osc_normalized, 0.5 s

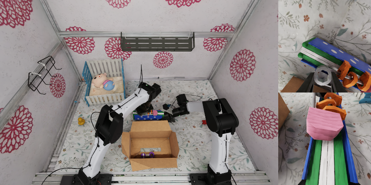R 369 -87 18, -4 89 -46, 100 3 -2, 42. L 358 44 92, 10 16 -98, 41 -90 -10, 29. Camera -57 52 803, 64 1 -77, -1 -100 -1

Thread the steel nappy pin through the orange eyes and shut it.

[0.000, 0.000, 0.000, 0.000, 0.000, 0.000, 0.39, -0.027, 0.006, 0.000, -0.016, -0.007, -0.046, 1.00]
